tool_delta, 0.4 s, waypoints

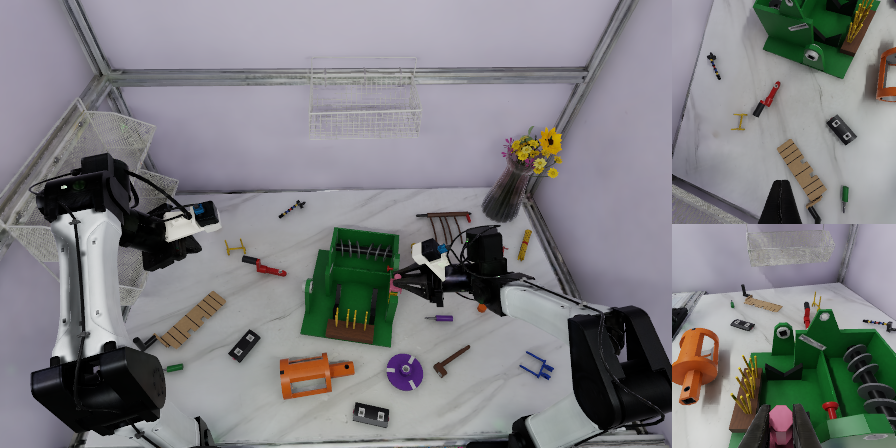R 138 710 438, -95 27 15, 16 1 99, 13. L -261 584 427, 42 84 34, 29 23 -93, 0. Camera 878, 0 77 64, 100 0 0

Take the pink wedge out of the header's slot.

R504500499500500499497 L500500500500500500500
